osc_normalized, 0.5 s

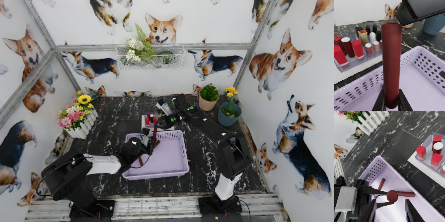R 355 -14 196, 14 76 -63, 69 -54 -49, 40. L 316 18 109, 74 -57 -36, -56 -82 15, 18. Camera -129 -44 889, 64 -2 -77, -3 -100 0

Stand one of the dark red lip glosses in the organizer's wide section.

[0.003, 0.041, -0.036, -0.009, -0.007, 0.006, 0.13, 0.000, 0.000, 0.000, 0.000, 0.000, 0.000, 0.95]
